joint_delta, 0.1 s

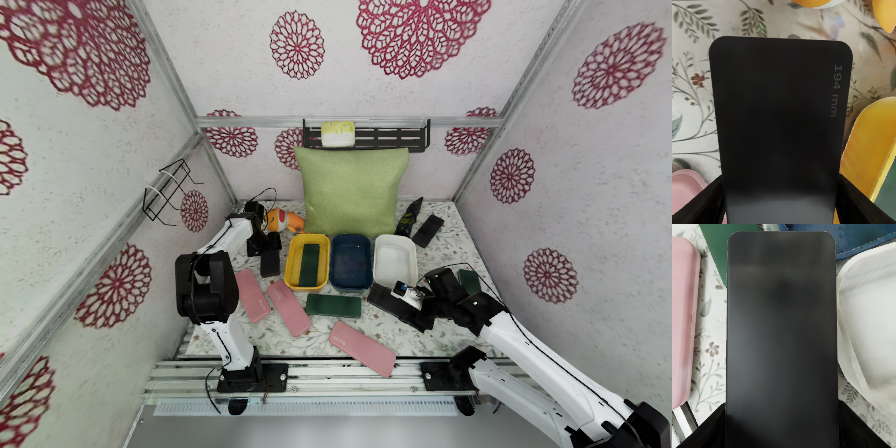R joints 26 52 35 -48 -17 -33, 170 -168 96, 25 43 -87, 88 -47 3, 70. L joints 4 109 85 -53 3 -10, 405 318 77, 21 -5 -98, 20 -98 10, 71. Camera -56 58 793, 64 -1 -77, -1 -100 0

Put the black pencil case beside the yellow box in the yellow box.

R516505602397544607459 L466433551387503506459
